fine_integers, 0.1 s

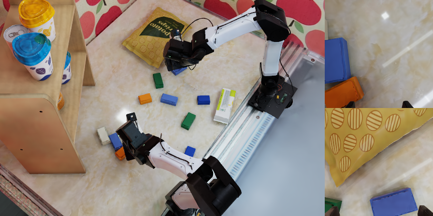R 358 -166 75, 56 -27 -78, -51 -85 -7, 83. L 255 222 62, 46 -32 -83, -59 -81 -1, 51. Camera -135 607 1170, 31 -43 -85, -80 -59 1
35831,-16630,7489,27507,-7979,9803,8283,25464,22181,6207,27093,-8897,8354,5104

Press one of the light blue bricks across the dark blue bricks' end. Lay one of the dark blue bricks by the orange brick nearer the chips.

33025,-14667,6605,26793,-10696,6775,8250,21270,20025,6267,26718,-11577,5977,5060
